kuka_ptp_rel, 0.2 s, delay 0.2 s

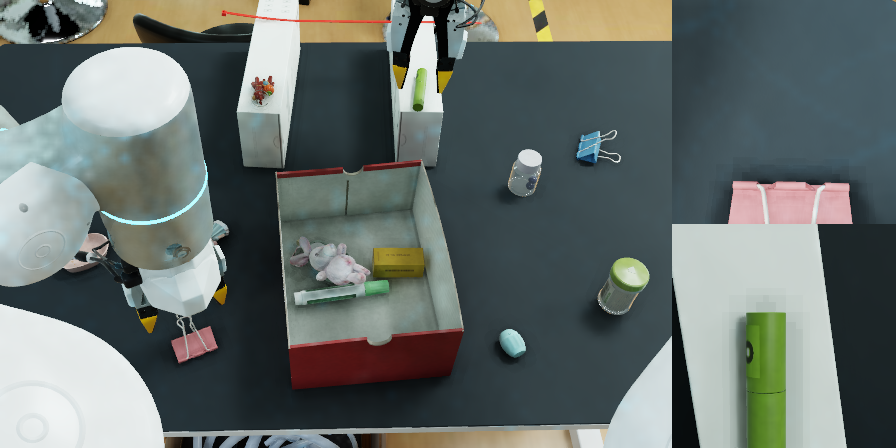R joints -136 35 -5 70 -47 28 125, 887 -80 152, 1 0 -100, -15 -99 0, 44. L joints 116 66 27 124 89 46 15, 580 214 56, 2 0 -100, -45 89 -1, 78. Camera 91 41 843, 62 -1 -78, 0 -100 1

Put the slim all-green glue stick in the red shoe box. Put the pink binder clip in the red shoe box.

R: PTP_REL {A1 0.34, A2 -0.79, A3 -0.80, A4 -0.68, A5 0.26, A6 0.34, A7 -0.24}
R: GRIP(0.0)
L: PTP_REL {A1 -0.72, A2 -1.14, A3 0.81, A4 -0.95, A5 0.34, A6 0.23, A7 -0.62}
L: GRIP(38.3)
